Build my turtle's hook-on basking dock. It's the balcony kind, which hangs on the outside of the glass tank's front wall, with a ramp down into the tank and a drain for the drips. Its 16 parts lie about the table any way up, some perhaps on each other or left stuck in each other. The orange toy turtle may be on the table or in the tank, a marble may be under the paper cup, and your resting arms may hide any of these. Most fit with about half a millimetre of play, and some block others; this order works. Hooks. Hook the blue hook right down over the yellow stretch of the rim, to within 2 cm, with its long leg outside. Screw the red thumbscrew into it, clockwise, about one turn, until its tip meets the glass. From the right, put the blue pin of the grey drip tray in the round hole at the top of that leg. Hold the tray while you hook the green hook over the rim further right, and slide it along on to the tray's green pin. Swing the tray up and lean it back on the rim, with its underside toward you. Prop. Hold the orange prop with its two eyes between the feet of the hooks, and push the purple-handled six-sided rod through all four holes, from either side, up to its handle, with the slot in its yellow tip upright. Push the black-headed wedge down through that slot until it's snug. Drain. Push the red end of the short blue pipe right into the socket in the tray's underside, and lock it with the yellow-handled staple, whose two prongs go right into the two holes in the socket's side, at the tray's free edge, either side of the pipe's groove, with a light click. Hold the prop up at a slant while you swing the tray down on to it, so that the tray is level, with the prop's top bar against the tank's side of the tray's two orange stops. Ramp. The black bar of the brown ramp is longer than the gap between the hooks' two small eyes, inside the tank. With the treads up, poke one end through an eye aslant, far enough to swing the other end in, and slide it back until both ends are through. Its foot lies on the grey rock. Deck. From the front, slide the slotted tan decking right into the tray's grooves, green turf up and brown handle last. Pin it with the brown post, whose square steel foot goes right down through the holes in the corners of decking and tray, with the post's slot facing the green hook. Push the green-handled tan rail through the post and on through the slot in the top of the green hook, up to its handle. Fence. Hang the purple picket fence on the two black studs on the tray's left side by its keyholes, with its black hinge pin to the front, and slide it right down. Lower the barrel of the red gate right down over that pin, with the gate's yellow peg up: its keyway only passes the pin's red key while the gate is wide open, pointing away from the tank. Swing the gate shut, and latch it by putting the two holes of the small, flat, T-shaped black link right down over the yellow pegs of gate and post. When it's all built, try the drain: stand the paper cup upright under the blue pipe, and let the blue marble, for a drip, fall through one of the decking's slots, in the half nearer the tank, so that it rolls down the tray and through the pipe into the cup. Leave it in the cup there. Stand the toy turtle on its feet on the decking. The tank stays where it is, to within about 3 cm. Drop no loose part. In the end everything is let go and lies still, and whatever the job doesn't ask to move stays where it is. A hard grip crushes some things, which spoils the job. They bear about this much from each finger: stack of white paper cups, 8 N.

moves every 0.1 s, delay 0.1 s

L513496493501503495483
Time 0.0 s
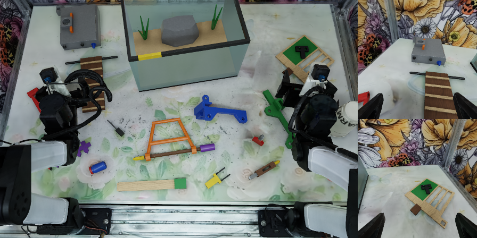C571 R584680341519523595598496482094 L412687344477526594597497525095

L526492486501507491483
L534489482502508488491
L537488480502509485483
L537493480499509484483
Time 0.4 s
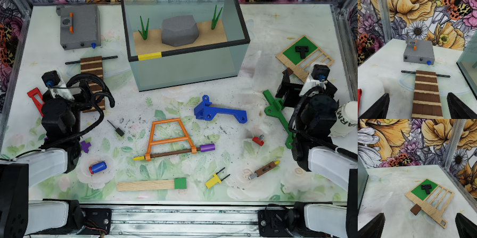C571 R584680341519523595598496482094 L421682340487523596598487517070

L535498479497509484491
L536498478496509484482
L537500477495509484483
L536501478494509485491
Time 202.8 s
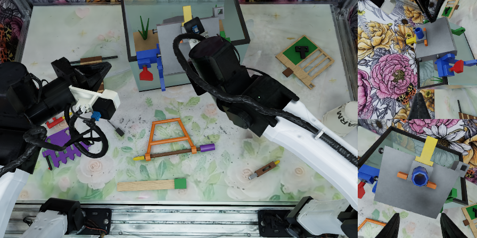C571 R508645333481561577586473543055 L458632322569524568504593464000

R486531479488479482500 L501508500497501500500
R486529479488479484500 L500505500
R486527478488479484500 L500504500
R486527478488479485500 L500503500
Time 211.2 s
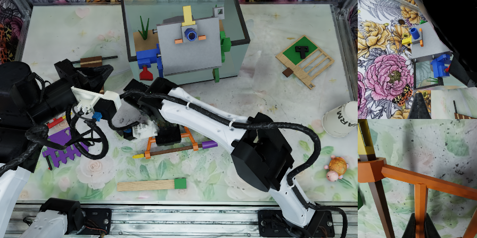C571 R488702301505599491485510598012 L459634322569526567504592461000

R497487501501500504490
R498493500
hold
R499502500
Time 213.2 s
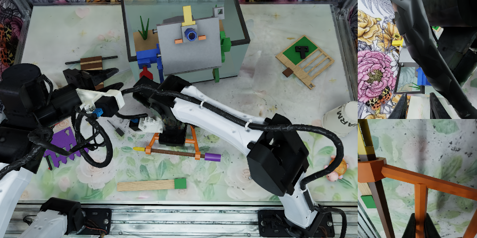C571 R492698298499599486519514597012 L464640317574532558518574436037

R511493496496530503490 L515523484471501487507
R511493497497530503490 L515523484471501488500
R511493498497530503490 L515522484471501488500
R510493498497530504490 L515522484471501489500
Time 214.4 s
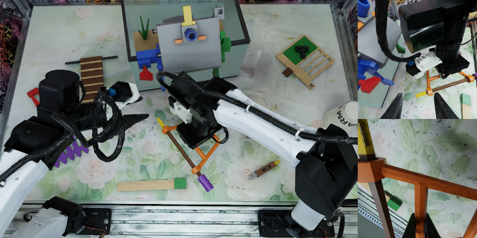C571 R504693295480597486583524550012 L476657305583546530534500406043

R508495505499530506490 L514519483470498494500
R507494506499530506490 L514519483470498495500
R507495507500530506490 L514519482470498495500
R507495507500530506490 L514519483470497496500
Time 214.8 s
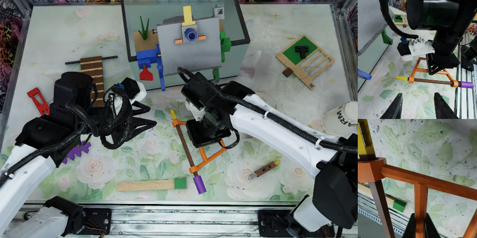C571 R508691295474596490593528525012 L480662301585549520536474411043

R508495508501530506490 L513519482470497497500
R508495509501530506490 L514518483470497497500
R508495510502530506490 L513518483470497498500
R509495511502530506490 L513518483470497498500
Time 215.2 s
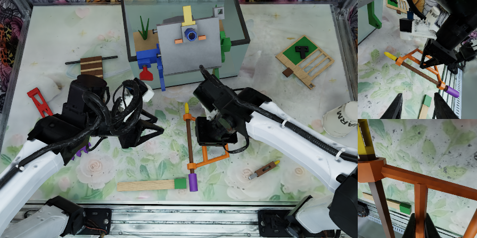C571 R512690295468595497595532499012 L484667297585552509539450423043

R510495513503530505490 L513517483470497499500
R510496515504531505490 L514517482470496500500
R510496516504530505490 L513517482471496500500
R510497516505528504490 L512515484473497500500
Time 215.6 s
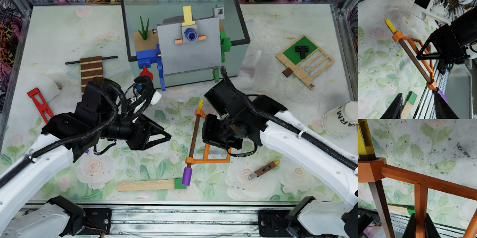C571 R515688296465593505590535474012 L488672293584555499544432442043

R508497516505524503490 L509512488478497500500
R508497516505523503490 L507506492486499500500
R508497516505522503490 L504501494492500499500
R509497516506521503490 L503499495496501498500
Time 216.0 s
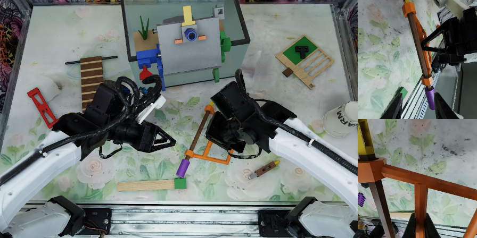C571 R517687297465593513582537457012 L489675291583555493547424456043

R509497516506521503490 L502499496497502498500
R509497516506522502490 L502500496498502498500
R509497516506522502490 L502500496499503499500
R507497515506518502490 L502501497
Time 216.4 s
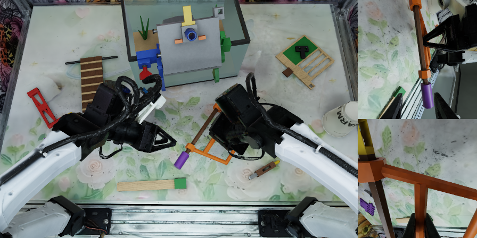C571 R520687298467592520573539443012 L490675290583554492546423457043

R505498513506512501490 L501501498
R503499512506508501490
R502499511506505501490
R502499510506504500490
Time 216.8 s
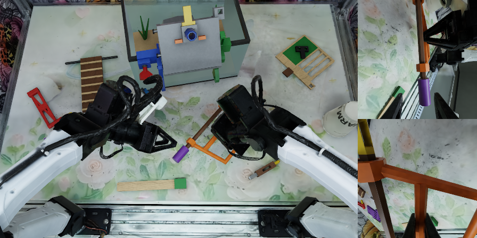C571 R521686299468592523568539438012 L490675290584554490545422457043

R502499510506504500490
R501499509505503500490
R500499507503502500490
R500499504
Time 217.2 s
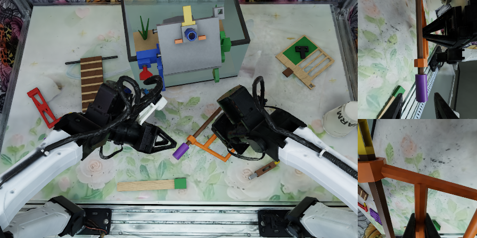C571 R521686301469591528566542438012 L490675290583554490545422456043

L501498501
L501498501
L501498501
L500498502
L500498502
hold
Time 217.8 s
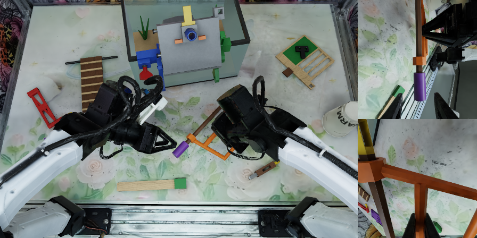C571 R521686302469591528566542438012 L490675290583554490545422456043

hold
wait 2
L507505498501500502500
L512508497501500503500
L513509498502499503500
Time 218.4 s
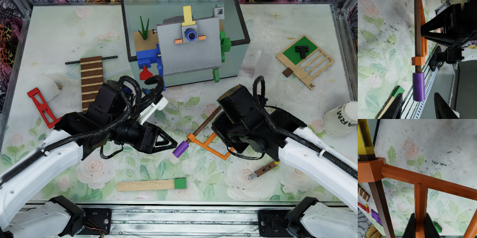C571 R521686302469591528566542438012 L492675288583555488545423455043

L512510502502498503500
L510510504503497503500
L509511503502497504500
L507510503502497503500
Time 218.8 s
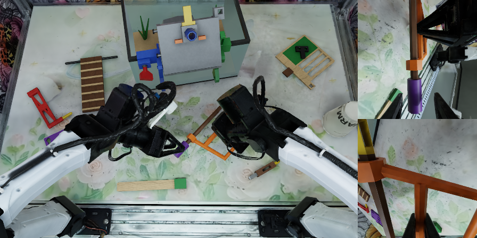C571 R521686302469591528566542438012 L496677287581557488546424454043

L506509503502497502500
L506510504502497502500
L507511503501497502500
L504510503501497502500
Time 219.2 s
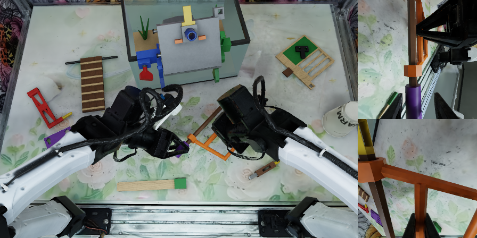C571 R521686302469591528566542438012 L498678287581558489547425453043

L501508503501497501500
L499507503
L498507502
L498508501
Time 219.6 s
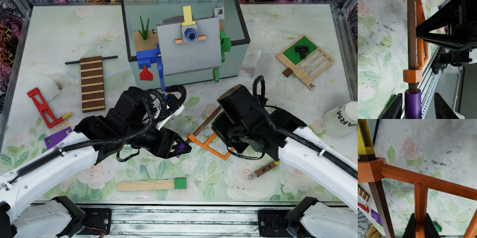C571 R521686302469591528566542438012 L499679288581558490547425453043

L498508501
L498506501
L499502501
hold
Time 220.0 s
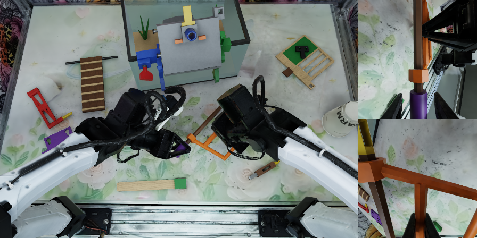C571 R521686302469591528566542438012 L498680288580559491549426454043

hold
hold
hold
L500500499500501500460
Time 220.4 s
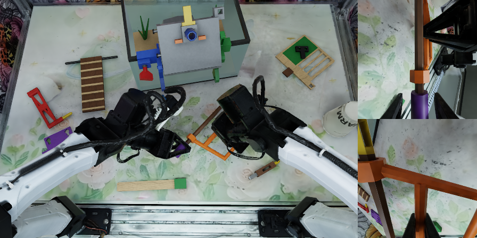C571 R521686302469591528566542438012 L498681288580559492549426454043

L500500499500501500460
L500500499500500500478
L500500499500500500481
L500500499500500500481
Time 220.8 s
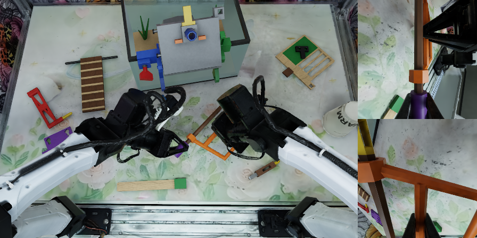C571 R521686302469591528566542438012 L499681288580559492549426454020

L500500499500500500481
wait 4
L497500496
L494500493
L492500492
L492499492
L494500493
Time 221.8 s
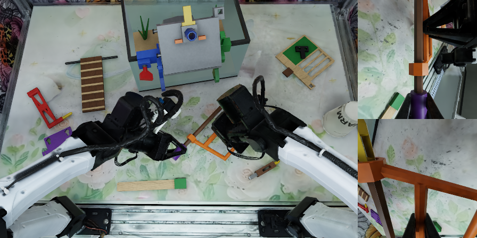C571 R521686302469591528566542438012 L497681286581559492549426454020

L494500494
L494500494
L494499493
L495500495
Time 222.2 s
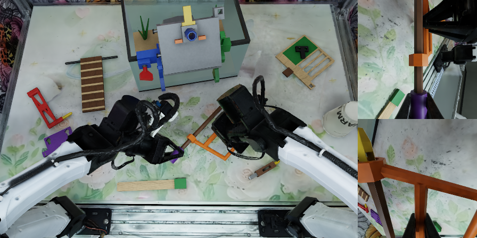C571 R521686302469591528566542438012 L495681284581559492549426454020

L497500497
hold
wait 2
R502500502 L494500494
R504500504 L489500488
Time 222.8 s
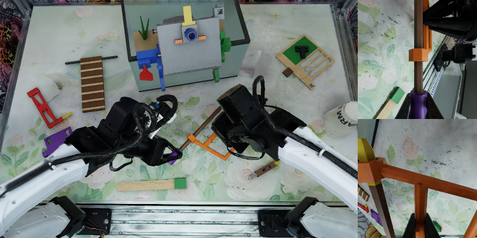C571 R521686302469591528566542438012 L494681283581559493549426454020

R505500506 L485500482
R506500507 L484500481
R506500508 L484500481
R505500507 L485500482
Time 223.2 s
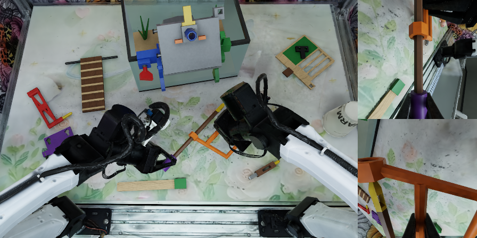C571 R523686303469591528565542437012 L489680278580559493550427453020

R504500507 L485500481
R504500507 L485500481
R504500507 L485501481498502500490
R505501507 L485501481497502500490
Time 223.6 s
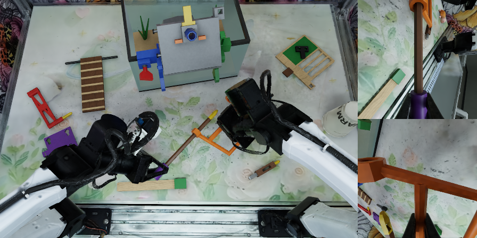C571 R525686306469591528565542437012 L484680273580559494550427453020

R505501506 L485501480497502500490
R505501506 L484501479497502500490
R504501506 L484501479497502500490
R504501506 L484502479497502501490
